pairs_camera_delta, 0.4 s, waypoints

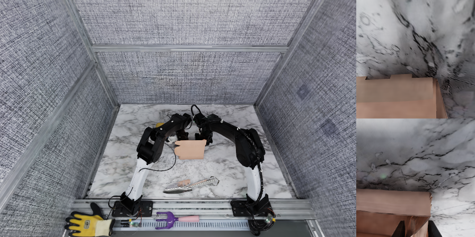R 144 174 949, -11 67 74, 99 5 9, 26. L 43 187 965, 21 76 62, 24 -65 72, 0. Camera 881, 0 -64 -77

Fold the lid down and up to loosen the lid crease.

R: position x=+16 y=+10 z=+3 rotation rx=-1.2 ry=+3.8 rz=-3.1 grip=-1 | L: rotation rx=-0.2 ry=-0.1 rz=+0.1
